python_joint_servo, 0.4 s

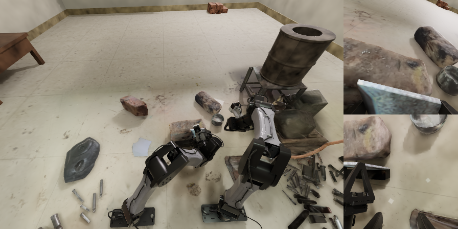R joints -25 100 91 -69 -22 -25, 358 -301 181, 33 27 -91, 9 -96 -26, 42. L joints -58 125 73 22 -57 -47, 395 -149 97, 96 4 -27, 13 -94 32, 83. Camera -87 16 826, 66 -1 -75, -4 -100 -2
right.servo_j([-0.430, 1.737, 1.587, -1.212, -0.383, -0.439])
right.gripper.move(0.042)
left.servo_j([-1.011, 2.186, 1.275, 0.377, -0.992, -0.817])
left.gripper.move(0.083)

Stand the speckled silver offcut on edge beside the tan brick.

right.gripper.move(0.041)
left.servo_j([-0.997, 2.228, 1.274, 0.373, -0.986, -0.824])
left.gripper.move(0.042)
